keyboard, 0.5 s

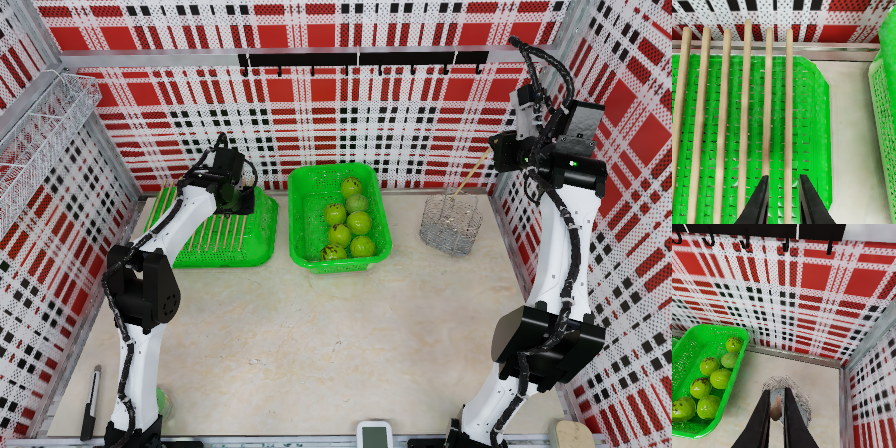R 315 486 616, -24 40 88, 97 5 24, 8. L -262 759 695, -2 82 57, 100 1 2, 20. Camera 903, -1 77 64, 100 1 0

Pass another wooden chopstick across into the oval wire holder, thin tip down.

R> f56 w20 k1 j2 x8 L> d3 f21 w11
